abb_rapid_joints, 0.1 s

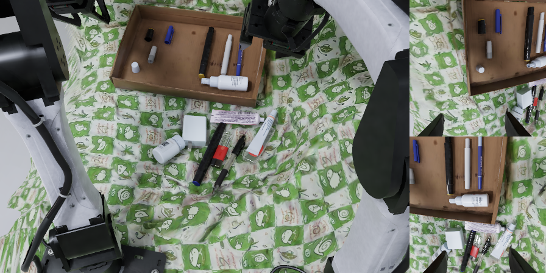R joints 23 105 96 -62 -8 21, 373 -5 182, 23 25 -94, 8 -97 -24, 59. L joints 27 118 112 -82 24 28, 389 312 174, 21 -33 -92, -5 -94 33, 59. Camera -118 -2 713, 49 10 -87, 20 -98 0
T_ROB_R: MoveAbsJ [22.9,105.3,95.6,-62.4,-7.5,21.2], vmax, fine, tool0;
T_ROB_R: g_MoveTo 59.0;
T_ROB_L: MoveAbsJ [26.8,117.9,111.8,-82.0,23.7,27.6], vmax, fine, tool0;
T_ROB_L: g_MoveTo 59.3;

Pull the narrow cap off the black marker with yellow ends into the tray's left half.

T_ROB_R: g_MoveTo 59.9;
T_ROB_L: MoveAbsJ [27.1,116.0,111.2,-81.7,24.9,27.3], vmax, fine, tool0;
T_ROB_L: g_MoveTo 59.8;
